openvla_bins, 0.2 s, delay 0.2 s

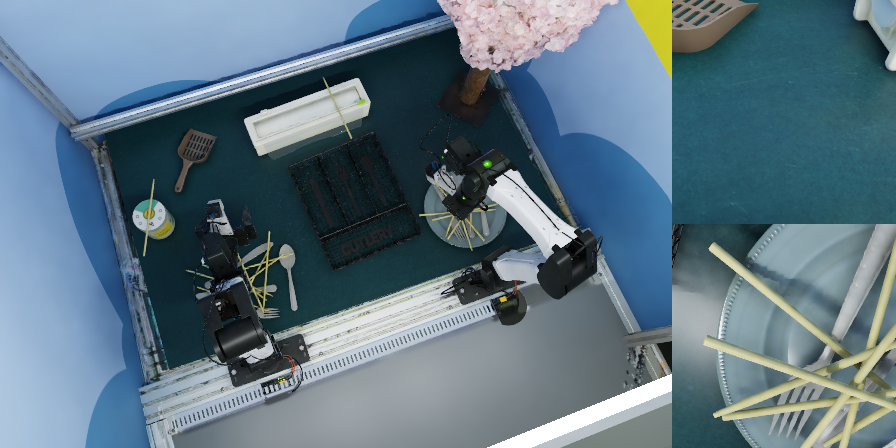R 297 -40 1296, -5 29 96, 70 -67 24, 17. L -282 -25 1363, -11 -75 65, 98 -18 -4, 93. Camera 1364, 0 -30 -95

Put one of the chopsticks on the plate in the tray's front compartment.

128 131 141 132 98 67 47 128 128 128 128 128 128 255
